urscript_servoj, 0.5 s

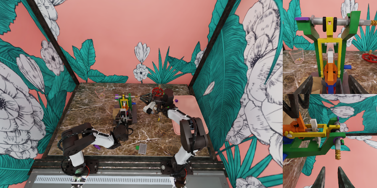R joints 12 97 56 36 -65 -93, 381 -69 249, 23 97 -3, 5 2 100, 21. L joints -62 104 36 72 -66 4, 312 48 177, 100 7 2, 7 -100 -1, 62. Camera -122 -60 910, 63 -1 -78, 1 -100 2
servoj([0.2149, 1.6897, 0.9714, 0.6230, -1.1272, -1.6146]) # right
rq_move(196) # right
servoj([-1.0847, 1.8074, 0.6268, 1.2520, -1.1531, 0.0760]) # left
rq_move(83) # left

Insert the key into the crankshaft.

servoj([0.1880, 1.6256, 0.9434, 0.6361, -1.1820, -1.6272]) # right
rq_move(82) # left
